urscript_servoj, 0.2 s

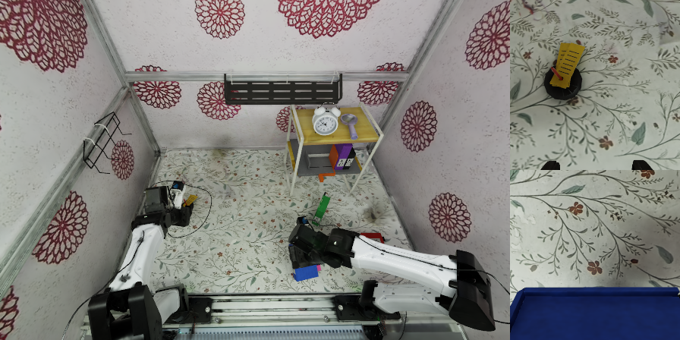R joints 61 70 47 -52 9 48, 145 -103 105, 29 15 -95, 21 -97 -9, 77. L joints 10 66 42 -31 12 15, 300 325 134, 60 -10 -79, -16 -99 0, 45. Camera -122 64 880, 64 -1 -77, -2 -100 0
servoj([1.0657, 1.2248, 0.8264, -0.9001, 0.1597, 0.8399]) # right
rq_move(41) # right
servoj([0.1767, 1.1571, 0.7384, -0.5454, 0.2048, 0.2686]) # left
rq_move(130) # left

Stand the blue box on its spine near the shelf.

servoj([0.8050, 0.6873, 0.4970, -0.6507, 0.1191, 0.2462]) # right
rq_move(71) # right
rq_move(133) # left
